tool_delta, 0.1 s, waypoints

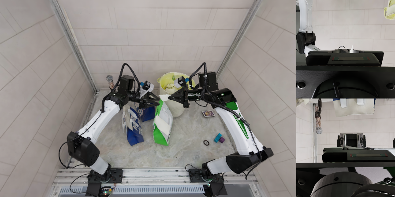R 119 472 416, -91 36 18, -19 1 -98, 0. L 52 500 413, 98 16 -13, 13 0 99, 30. Camera 899, 1 76 66, 100 -1 0

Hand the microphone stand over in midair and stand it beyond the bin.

R503460441499499497499 L510530396464494496516
